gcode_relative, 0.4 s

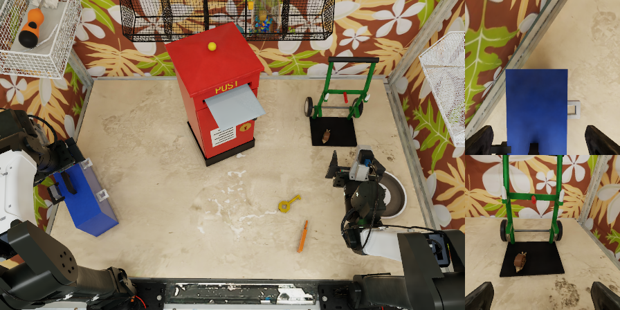R 360 -315 123, 98 -15 -15, -14 -99 8, 92. L 322 490 154, 32 21 -92, 56 -83 0, 92. Camera -5 10 855, 45 2 -89, 1 -100 -2

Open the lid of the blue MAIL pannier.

T2 G91 G1 X5.5 Y3.7 Z-15.2 A0.3 B-0.3 C0.2 S92.4
